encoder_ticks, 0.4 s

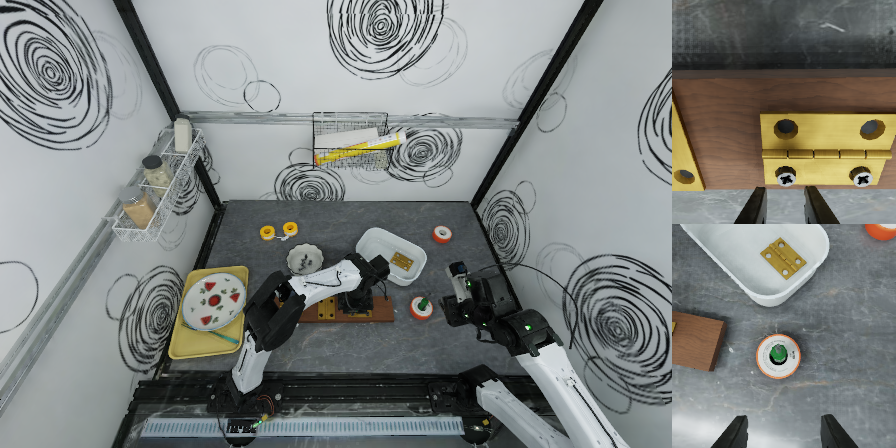R joints 18 42 50 -61 3 4, 199 -249 194, 59 13 -80, 22 -97 0, 45. L joints -53 116 90 -65 1 -53, 226 3 59, -2 1 -100, 1 -100 -1, 24. Camera -122 74 900, 64 -2 -77, 0 -100 2
2254,2520,2613,1357,2088,2095,45,1444,3371,3069,1308,2055,1443,24

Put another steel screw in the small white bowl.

2254,2520,2613,1357,2088,2095,45,1441,3374,3034,1347,2055,1443,24
